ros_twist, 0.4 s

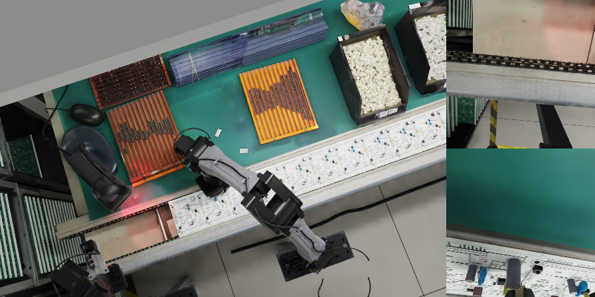R 268 -40 23, -36 -9 -93, 27 -96 -1, 7. L 142 320 104, 17 2 -99, 9 -100 0, 30. Camera 149 -5 1337, 18 -6 -98, -33 -94 0

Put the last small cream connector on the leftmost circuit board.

right_twist: {linear: {x: -0.001, y: 0.001, z: 0.001}, angular: {x: 0.02, y: 0.00, z: 0.00}}
right_gripper: {position: 0.002}
left_twist: {linear: {x: 0.000, y: 0.000, z: 0.000}, angular: {x: 0.00, y: 0.00, z: 0.00}}
left_gripper: {position: 0.030}
